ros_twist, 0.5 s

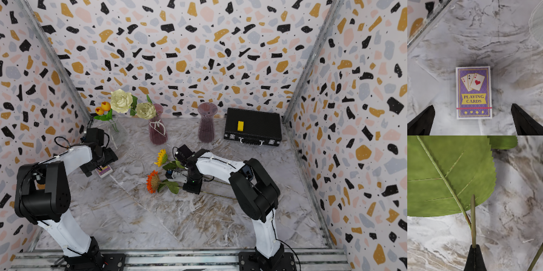R 283 -24 48, 4 18 -98, 98 -21 0, 0. L 397 393 64, 36 34 -87, 67 -74 -1, 97. Camera -132 -60 888, 65 -2 -76, -1 -100 2

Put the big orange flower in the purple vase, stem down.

right_twist: {linear: {x: 0.035, y: -0.032, z: 0.136}, angular: {x: 0.25, y: -0.27, z: -0.16}}
right_gripper: {position: 0.000}
left_twist: {linear: {x: 0.001, y: 0.000, z: 0.000}, angular: {x: 0.00, y: 0.00, z: 0.00}}
left_gripper: {position: 0.098}
